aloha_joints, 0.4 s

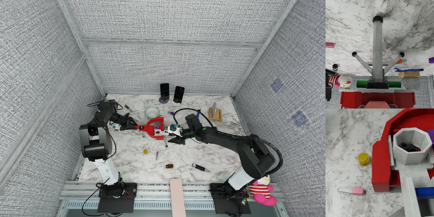R joints 35 96 53 -3 -44 -34, 265 21 119, 2 85 -53, 100 -4 -3, 38. L joints 9 108 83 -73 44 -77, 333 236 134, 0 -71 -71, 100 -1 1, 20. Camera -100 82 882, 62 -2 -79, 0 -100 2
[0.155, 1.888, 1.440, -1.279, 0.777, -1.346, 0.20, 0.611, 1.683, 0.921, -0.044, -0.768, -0.585, 0.39]

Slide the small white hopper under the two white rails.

[0.151, 1.887, 1.440, -1.281, 0.767, -1.340, 0.00, 0.612, 1.673, 0.925, -0.009, -0.787, -0.591, 0.39]
